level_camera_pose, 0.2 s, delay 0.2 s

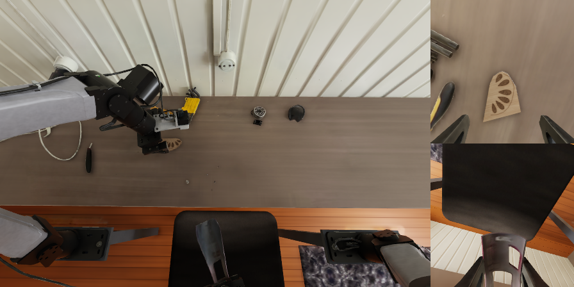R 19 554 -153, 3 100 3, -95 3 -30, 39. L -163 496 238, 23 97 5, 22 0 -98, 80. Camera 551, 0 91 41, 100 0 0
R505638212503600503405503470039 L459624310523597505522500402080

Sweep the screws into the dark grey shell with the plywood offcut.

R502648212498600503405499467000
